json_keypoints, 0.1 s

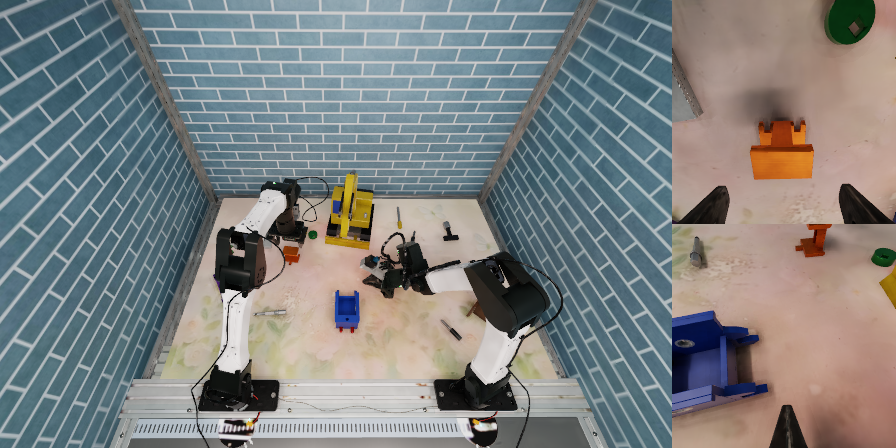R 316 -44 46, 20 79 -58, 97 -25 -1, 0. L 441 213 86, 1 0 -100, -15 -99 0, 77. Camera -130 62 874, 64 -1 -77, 0 -100 1
{"right": {"points": [291.9, -139.1, 115.8, 306.0, -41.9, 46.1, 325.3, -46.9, 46.0]}, "left": {"points": [440.1, 213.1, 206.4, 433.8, 164.5, 86.6, 448.1, 260.8, 86.3]}}

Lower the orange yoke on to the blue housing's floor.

{"right": {"points": [291.7, -139.2, 115.6, 305.8, -42.0, 45.9, 325.1, -46.9, 45.8]}, "left": {"points": [441.0, 213.7, 192.0, 435.0, 165.2, 72.0, 449.3, 262.0, 72.1]}}
